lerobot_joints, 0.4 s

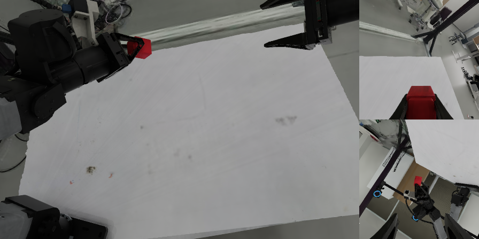R joints 17 120 108 -51 -59 88, 417 -36 223, -2 89 -46, -83 -27 -49, 64. L joints -7 73 36 11 17 -39, 378 219 175, 82 -39 -42, -1 -74 67, 31. Camera 57 -4 562, 40 21 -89, 24 -96 -12
{"right_j1.pos": 16.8, "right_j2.pos": 119.6, "right_j3.pos": 108.4, "right_j4.pos": -50.8, "right_j5.pos": -58.8, "right_j6.pos": 88.2, "right_grip.pos": 69, "left_j1.pos": -6.6, "left_j2.pos": 73.2, "left_j3.pos": 36.1, "left_j4.pos": 10.7, "left_j5.pos": 17.1, "left_j6.pos": -39.2, "left_grip.pos": 33}

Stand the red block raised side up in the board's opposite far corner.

{"right_j1.pos": 16.6, "right_j2.pos": 117.7, "right_j3.pos": 107.8, "right_j4.pos": -50.5, "right_j5.pos": -59.2, "right_j6.pos": 88.3, "right_grip.pos": 69, "left_j1.pos": 3.9, "left_j2.pos": 72.2, "left_j3.pos": 41.3, "left_j4.pos": -9.7, "left_j5.pos": 18.1, "left_j6.pos": -26.1, "left_grip.pos": 16}
